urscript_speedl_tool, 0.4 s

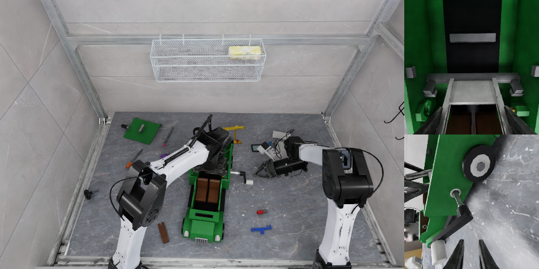R 212 842 478, -87 50 -2, 46 81 37, 19. L 28 800 476, 4 97 26, 99 0 -13, 70. Camera 899, 0 78 63, 100 0 0

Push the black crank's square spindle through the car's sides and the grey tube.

speedl(in_tool([0.000, 0.000, 0.001, 0.00, 0.00, 0.01]), a=5) # right
rq_move(204) # right
speedl(in_tool([0.000, 0.000, 0.000, 0.00, 0.00, 0.00]), a=5) # left
rq_move(174) # left
